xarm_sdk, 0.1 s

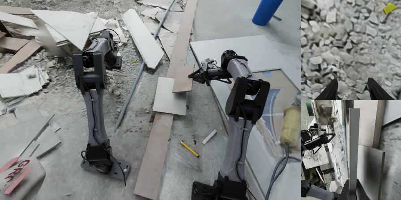R 504 -46 100, 3 90 -43, 0 -43 -90, 9. L 513 389 46, 34 4 -94, 20 -98 3, 50. Camera -128 -5 709, 57 16 -80, 27 -96 -1
right.set_servo_cartesian([504.4, -46.1, 99.9, -115.5, -1.0, -1.5])
right.set_gripper_position(81)
left.set_servo_cartesian([512.7, 388.9, 45.9, 178.1, -19.6, 11.9])
left.set_gripper_position(461)

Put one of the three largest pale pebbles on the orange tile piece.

right.set_servo_cartesian([504.8, -46.2, 99.3, -115.5, -1.1, -1.5])
right.set_gripper_position(0)
left.set_servo_cartesian([522.2, 432.7, 59.8, 179.4, -23.0, 9.8])
left.set_gripper_position(465)
